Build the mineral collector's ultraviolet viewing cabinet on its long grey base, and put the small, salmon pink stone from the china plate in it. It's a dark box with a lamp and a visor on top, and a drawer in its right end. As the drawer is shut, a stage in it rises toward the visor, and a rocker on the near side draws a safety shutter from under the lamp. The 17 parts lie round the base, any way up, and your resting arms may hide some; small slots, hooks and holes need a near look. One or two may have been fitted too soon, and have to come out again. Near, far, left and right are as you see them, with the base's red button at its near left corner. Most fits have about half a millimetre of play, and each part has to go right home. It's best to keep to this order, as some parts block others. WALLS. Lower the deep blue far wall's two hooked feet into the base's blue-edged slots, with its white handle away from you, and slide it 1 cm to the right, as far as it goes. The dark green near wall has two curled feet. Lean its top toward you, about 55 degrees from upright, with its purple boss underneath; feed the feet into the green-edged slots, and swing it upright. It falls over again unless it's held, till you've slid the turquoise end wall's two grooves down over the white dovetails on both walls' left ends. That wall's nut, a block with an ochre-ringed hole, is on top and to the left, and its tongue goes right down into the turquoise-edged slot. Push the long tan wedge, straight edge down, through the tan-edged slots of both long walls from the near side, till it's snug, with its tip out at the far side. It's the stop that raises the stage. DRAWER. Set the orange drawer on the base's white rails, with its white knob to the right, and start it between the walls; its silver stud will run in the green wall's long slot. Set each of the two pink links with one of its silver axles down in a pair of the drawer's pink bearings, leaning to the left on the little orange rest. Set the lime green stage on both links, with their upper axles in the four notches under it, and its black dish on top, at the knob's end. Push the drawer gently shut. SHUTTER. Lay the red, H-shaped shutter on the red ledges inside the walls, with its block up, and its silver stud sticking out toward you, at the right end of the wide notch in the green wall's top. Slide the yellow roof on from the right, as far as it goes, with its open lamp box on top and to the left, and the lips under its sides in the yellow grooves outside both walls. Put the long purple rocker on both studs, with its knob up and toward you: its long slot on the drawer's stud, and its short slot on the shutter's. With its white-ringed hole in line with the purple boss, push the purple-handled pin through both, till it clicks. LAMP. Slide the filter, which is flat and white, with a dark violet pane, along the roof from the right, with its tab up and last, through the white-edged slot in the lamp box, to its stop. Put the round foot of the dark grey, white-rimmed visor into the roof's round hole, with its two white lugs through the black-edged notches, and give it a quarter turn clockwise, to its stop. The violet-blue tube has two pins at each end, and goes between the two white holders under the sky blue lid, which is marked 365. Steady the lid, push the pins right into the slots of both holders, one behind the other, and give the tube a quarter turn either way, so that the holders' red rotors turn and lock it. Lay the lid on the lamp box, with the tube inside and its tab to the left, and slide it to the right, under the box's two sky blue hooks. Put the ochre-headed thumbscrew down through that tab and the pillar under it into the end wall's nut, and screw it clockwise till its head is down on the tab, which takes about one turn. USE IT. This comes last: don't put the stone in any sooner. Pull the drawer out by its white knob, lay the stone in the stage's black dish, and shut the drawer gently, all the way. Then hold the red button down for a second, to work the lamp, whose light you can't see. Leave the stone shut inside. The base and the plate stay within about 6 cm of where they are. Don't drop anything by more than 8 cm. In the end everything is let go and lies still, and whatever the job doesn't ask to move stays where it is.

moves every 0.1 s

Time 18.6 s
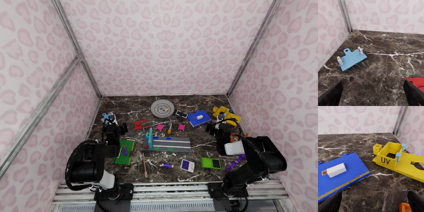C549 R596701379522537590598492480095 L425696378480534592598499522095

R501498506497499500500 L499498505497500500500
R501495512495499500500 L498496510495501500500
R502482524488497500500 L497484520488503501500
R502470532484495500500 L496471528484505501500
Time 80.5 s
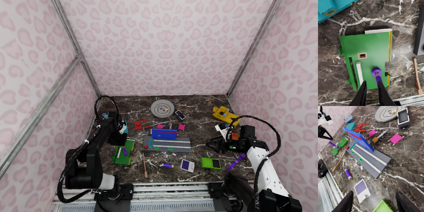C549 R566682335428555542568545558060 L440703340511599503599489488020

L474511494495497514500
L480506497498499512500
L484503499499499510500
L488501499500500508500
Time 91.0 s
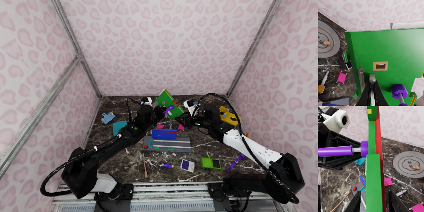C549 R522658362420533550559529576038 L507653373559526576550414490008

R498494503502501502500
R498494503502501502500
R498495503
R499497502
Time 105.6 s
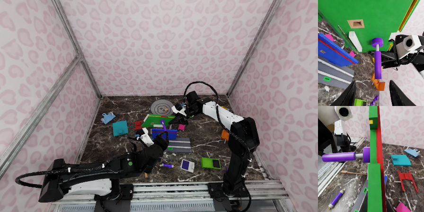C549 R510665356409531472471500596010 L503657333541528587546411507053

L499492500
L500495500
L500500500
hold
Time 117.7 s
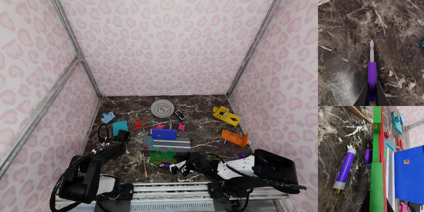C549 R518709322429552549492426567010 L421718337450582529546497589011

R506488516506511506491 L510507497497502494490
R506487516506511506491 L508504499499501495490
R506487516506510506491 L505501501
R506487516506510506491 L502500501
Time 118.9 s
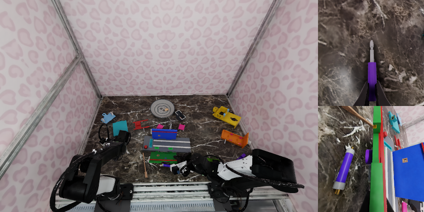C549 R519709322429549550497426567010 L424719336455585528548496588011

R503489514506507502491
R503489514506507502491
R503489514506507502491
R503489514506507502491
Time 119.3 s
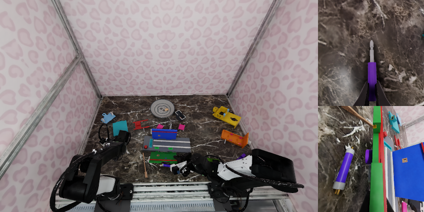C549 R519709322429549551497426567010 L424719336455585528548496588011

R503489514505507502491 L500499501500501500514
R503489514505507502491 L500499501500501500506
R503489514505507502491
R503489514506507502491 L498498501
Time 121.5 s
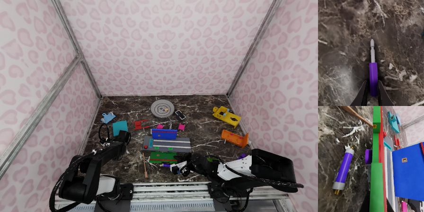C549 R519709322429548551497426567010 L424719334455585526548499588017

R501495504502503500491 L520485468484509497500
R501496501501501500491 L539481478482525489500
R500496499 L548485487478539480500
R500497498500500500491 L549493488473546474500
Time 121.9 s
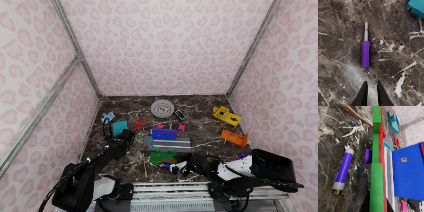C549 R519709322429548552498425567010 L434712331468592524567504574017

R500497498 L546497487473551469500
R500498498 L547496486476554465500
R503501497498499497491 L549489491486557462500
R507504495497499494491 L552481495494558458500
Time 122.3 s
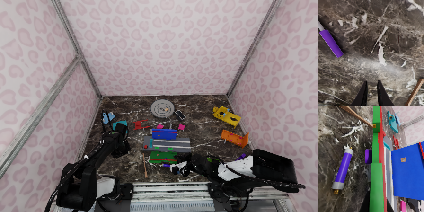C549 R519708322429548552498425566010 L443711330499599511591496542017

R505497495497499495491 L551470502506557456500
R502492496497499496491 L549461508514554455500
R498489497498499498491 L544452513524550456500
R494492490496494499491 L540445517531546456500
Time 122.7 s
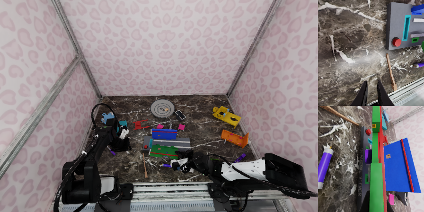C549 R520700327433542561506421561010 L453701334544589509590457489017

R494505483493490497491 L529443521535537461500
R493512479492489495491 L521443523537529465500
R490510482494487498491 L512451521532519472500
R486504486497486501491 L507458519527513477500
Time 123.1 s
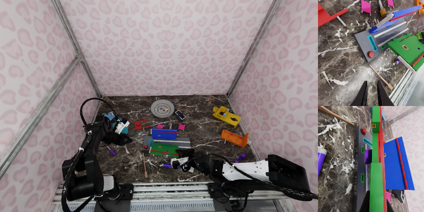C549 R521698328434541563508420560010 L456689340567572518571446455017

R486505489498486502491 L505469514519508483500
R486508488498485502491 L504477511513504487500
R487515485497484500491 L506483506508503489500
R489520484496484498491 L506486505505502490500
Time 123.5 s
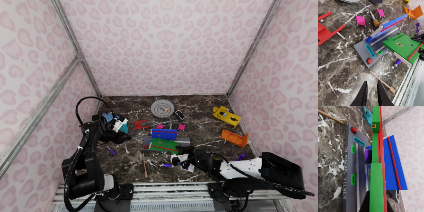C549 R521697333434535567513418555010 L455684343573564523564447444017

R491525481494485496491 L506487504504501491500
R493528480493485495491 L506488504503501491500
R491524477492485496491 L505488504503500492500
R490521476492484496491 L505488504503500492500
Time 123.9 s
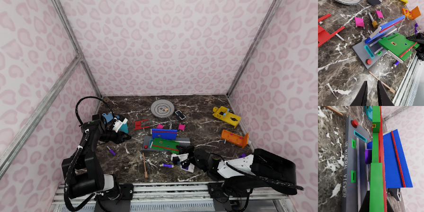C549 R522700335435536568512417555010 L455683343574563523563447443017

R488517474492484497491 L505490503503500492500
R488517474492484497491 L505492502502500494500
R489518474492484496491 L504495501501500496500
R489518473492484496491 L502497501
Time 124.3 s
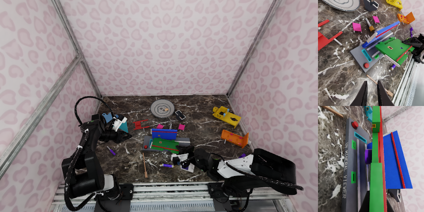C549 R522700335434535566511417555010 L456681344577558525560445442017

R490518475492485496491
R492516478493487496491
R492512482494489498491
R493507486496491499491
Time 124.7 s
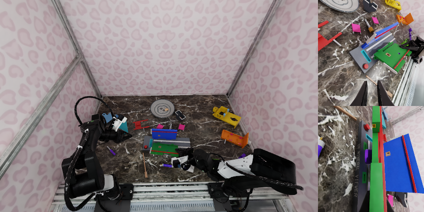C549 R521704331431541560504420560010 L457681344578557525559444442017

R494503490497494501491
R495500494499496501491
R497499497
hold
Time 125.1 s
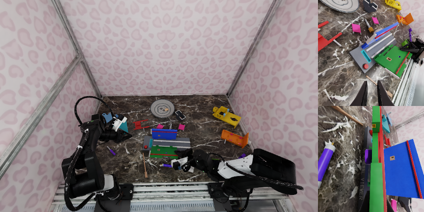C549 R520704328428542555501421561010 L456681344578557525559445442017

hold
hold
R500499502
R500498502
R500498501
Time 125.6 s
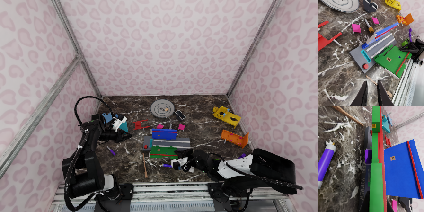C549 R520705328428542555501421562010 L456681344578557525560444442017

R500498502
R500498502
R500498501
hold
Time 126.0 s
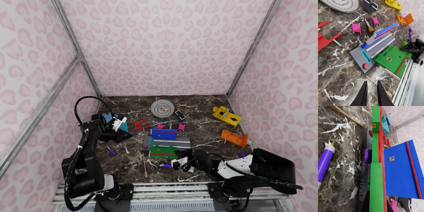C549 R520704328428541555502421561010 L456681344578558525560444442017

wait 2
R498498500500500501491
R496497499501500503491
R496500498500500502491
R497503497
R499506497499500500491
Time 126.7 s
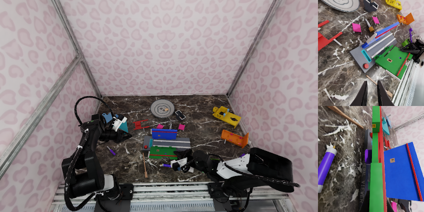C549 R519705328427541555501421561010 L456681344578558525560444442017

R500505498
R500505499
R500505498498500500491
R500505498
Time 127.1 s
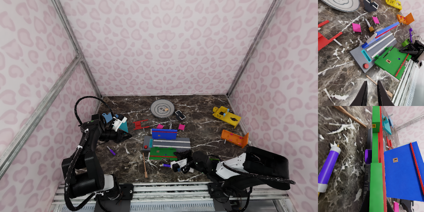C549 R519706327427542554500421561010 L456681344578558525560444442017

R500503499
R500502499
R500502499
hold
hold
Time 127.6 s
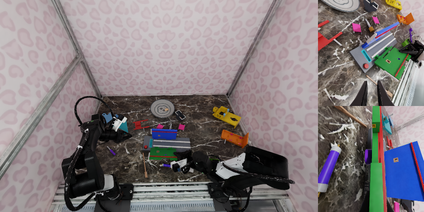C549 R519707327427542554500421561010 L456681344578558525560444442017

hold
hold
hold
hold
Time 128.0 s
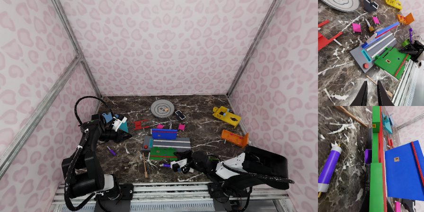C549 R519707327427542554501422562010 L456681344578558525560444442017

hold
R501500501
R502500502500501500491
R502500502
hold
hold
hold
R500499501
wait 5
R500499502
R501499503
R501499503
hold
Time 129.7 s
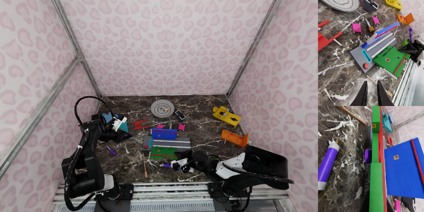C549 R520707328428542555502422562010 L456681344578558525560444442017

R497497499501500501491
R495495499502499503491
R495498499502500503491
R496501498
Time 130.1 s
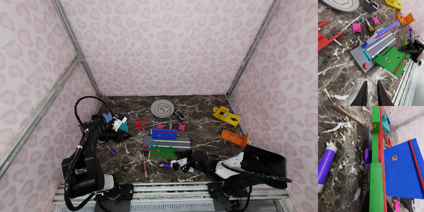C549 R519707328428541556503421562010 L456681344578558525560444442017

R498506497500500500491
R500506496
R500507496500499499491
R501507496
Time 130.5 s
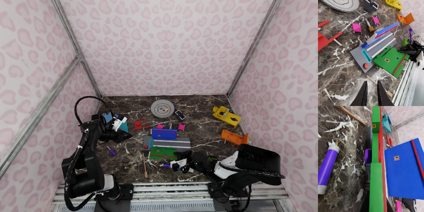C549 R519708328428541556504421562010 L456681344578558525560444442017

R501507496
R501507496
R501507496
R501507496499499497491
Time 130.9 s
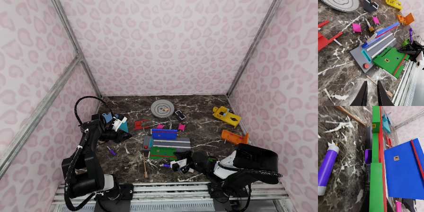C549 R519708328427540556504421561010 L456681344578558525560444442017

R502507496499499497491
R502507496499499497491
R502507497498499497491
R502506497498499497491
R502506498499500497491
R502506498499500497491
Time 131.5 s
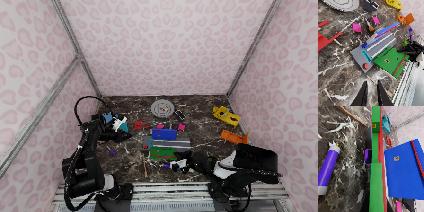C549 R518708327427540556504421561010 L456681344578558525560444442017

R502506498
R502506499
R502506499
R502505499
R502505499
R502505499
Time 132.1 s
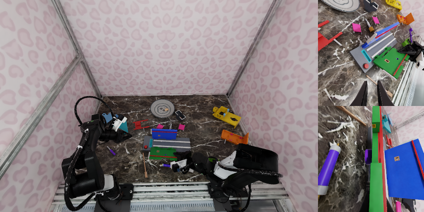C549 R519708327428540556503421561010 L456681344578558525560444442017

R502505499
R502505499
R502505499
R501504499
R501504499
R501503499
R501503499
R501503499
R501503499
R501503499
R501503499
R501503499
R501503499
R501503499
R501503500
R503507497496499498491
R504511495494499497491
R505513494493498496491
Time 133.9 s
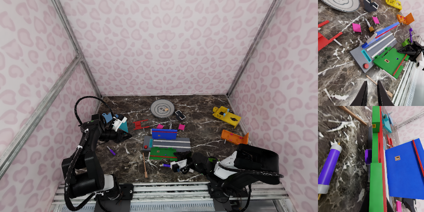C549 R519709327428541556503421561010 L456681344578558525560444442017

R505515492492498495491
R506518490490497494491
R506515492491497495491
R505508496493498498491
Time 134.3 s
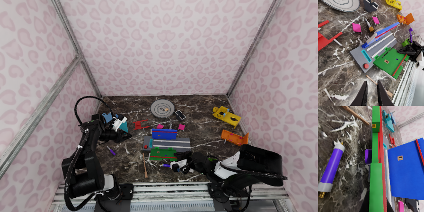C549 R519709327428543554501423563010 L456681344578558525560444442017

R505509495493499498491
R504509495494499498491
R504509495495499498491
R505509495495499498491
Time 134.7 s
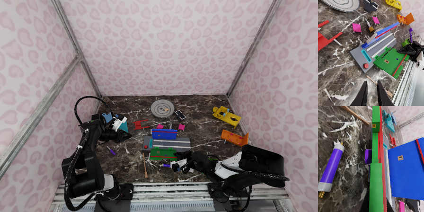C549 R519709327428544553501424565010 L456681344578558525560444442017

R504509494495499498491
R504509494495499498491
R504509495495499498491
R505509495496499498491
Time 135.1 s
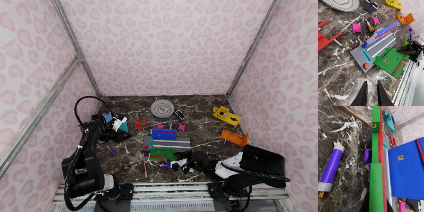C549 R519709327428545553501424565010 L456681344578558525560444442017

R504509495496499498491
R504510494497499498491
R504510494497499498491
R504509495497499498491
R504509495497499497491
R504508495494499498491
R505507496491499498491
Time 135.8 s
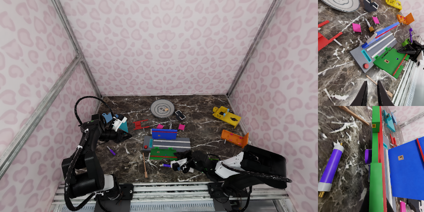C549 R519709327428545552501426567010 L456681344578558525560444442017

R505506496487499498491
R505505497485499498491
R505505497484499498491
R505505497484499498491
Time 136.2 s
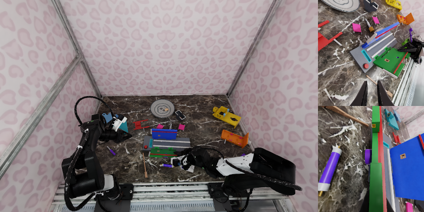C549 R519708328427551546502435576010 L456681344578558525560444442017

R505505497484499498491
R505505496484499498491
R505505496484499498491
R505505496484498498491
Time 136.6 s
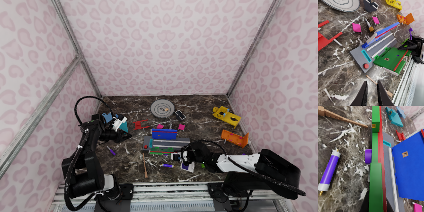C549 R519706330427556539504447584010 L456681344578558525560444442017

R505506496484498498491
R505505496484498498491
R505505496484498498491
R505505497483498498491
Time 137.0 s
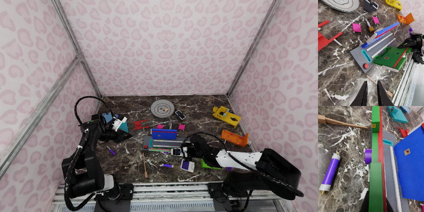C549 R519705331426560530504459591010 L456681344578558525560444442017

R505505497482498498491
R505505498481498498491
R505506497483498498491
R505506497483499498491
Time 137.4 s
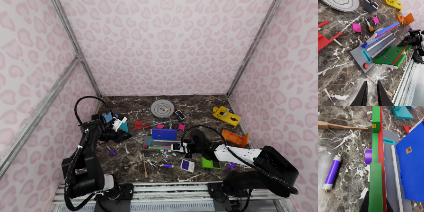C549 R519704333426563522503471596010 L456681344578558525560444442017

R505506497483500498490
R505507496485500498490
R505510495488500498490
R505511494490500498490
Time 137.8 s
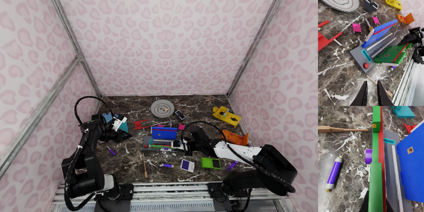C549 R520703334425564518503476597010 L456681344578558525560444442017

R505512493491500498490
R505512493491501498490
R505512493491501498490
R505512493491500498490
R505512493491501498490
R505512493491501498490
R505512493491501498490
R505512493491501498490
R505512493491501498490
R505512493491501498490
R504511495497501497490
R504511497502501497490
R504511494505500497490
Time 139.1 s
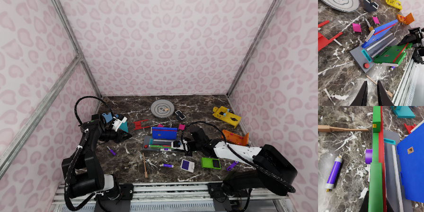C549 R520703334425564519502475597010 L456681344578558525560444442017

R504511492507500497490
R503510492507500497490
R504508493507501497490
R504507494508501497490
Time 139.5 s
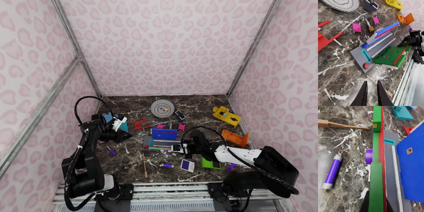C549 R519705332426563524502467594010 L456681344578558525560444442017

R504507494509501497490
R504507494509501497490
R504507494510500497490
R504507495510500497490
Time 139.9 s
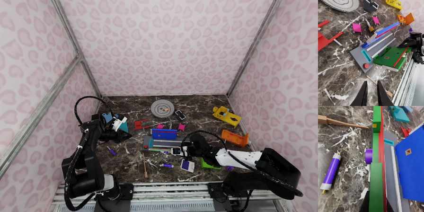C549 R519705331426561530503459591010 L456681344578558525560444442017

R504507495511500497490
R504507495511500497490
R504507495511500497490
R504508494510500497490
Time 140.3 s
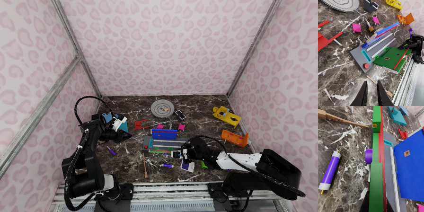C549 R519706330427558535503450587010 L456681344578558525560444442017

R504509493509499497490
R504509494507499497490
R505510493504499497490
R505511491503498496490
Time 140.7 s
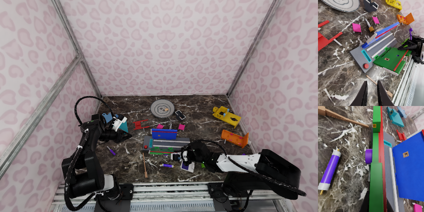C549 R519706329427556539502445584010 L456681344578558525560445442017

R505511491502498496491
R505511492501498496491
R505511492501498497490
R505510492500498497491
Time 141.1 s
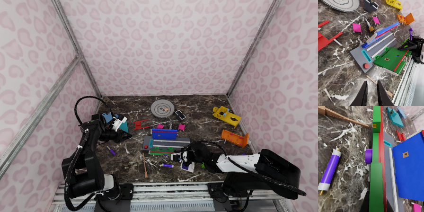C549 R519707329427555540502444583010 L456681344578558525560445442017

R505511492500498496490
R505510492500498496491
R505510492500498496491
R505511492500498496491
R505510492500498496491
R505510492500498496491
R505510492500498496491
R505511492500498496491
R505510492500498496491
R505510492500498496491
R506512490497498496491
R507515488494497495491
R507515488492497495491
R507515487490497495491
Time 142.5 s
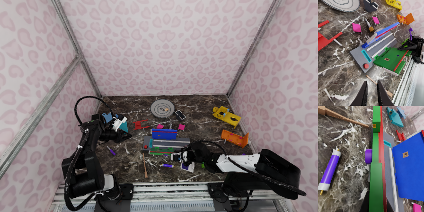C549 R519706329427556539503445583010 L456681344578558525560445442017

R507514487489497496491
R507514488489497496491
R507513488488497496491
R507513488488496496491
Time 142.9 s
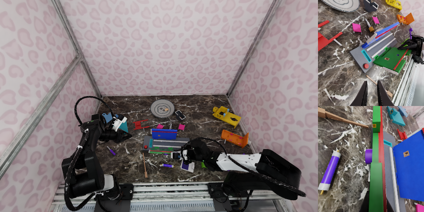C549 R519706330427557536503449586010 L456681344578558525560445442017

R506512487488496496491
R506512487488496496491
R506512487488496496491
R506512487488496496491
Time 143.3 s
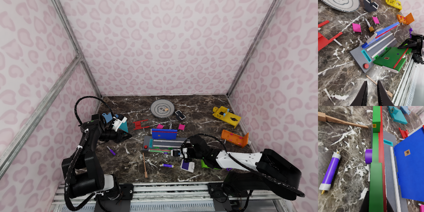C549 R519705331427559533503455589010 L456681344578558525560445442017

R506512487488496496491
R506512487488496496491
R506511487488496496491
R506511487488496496491
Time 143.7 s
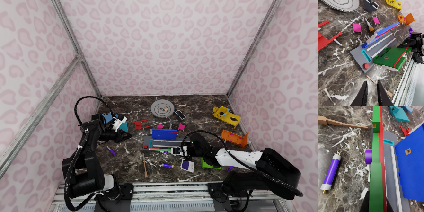C549 R519705331426561529504461592010 L456681344578558525560445442017

R506511487488496496491
R506511487488496497491
R506510487488496497491
R506510487487496497491
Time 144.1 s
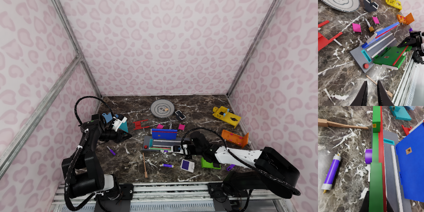C549 R519705332426562525503466594010 L456681344578558525560445442017

R506510487487496497491
R506510487487497497491
R506509487487497496491
R506509487486497496491
